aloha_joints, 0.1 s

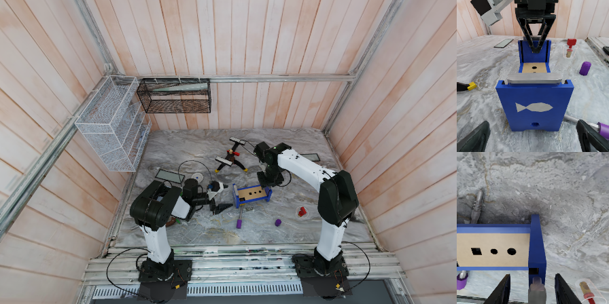R joints 30 109 90 -70 1 18, 312 -128 95, 0 -1 -100, 20 -98 1, 45. L joints -19 107 26 61 57 18, 280 55 70, 20 -96 -20, -98 -20 0, 92. Camera -117 59 880, 63 -1 -78, -2 -100 0
[-0.338, 1.870, 0.447, 1.057, 0.995, 0.317, 0.99, 0.523, 1.911, 1.569, -1.229, 0.014, 0.320, 0.49]

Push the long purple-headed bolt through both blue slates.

[-0.281, 1.762, 0.417, 0.929, 1.051, 0.367, 1.00, 0.523, 1.911, 1.569, -1.229, 0.014, 0.320, 0.49]
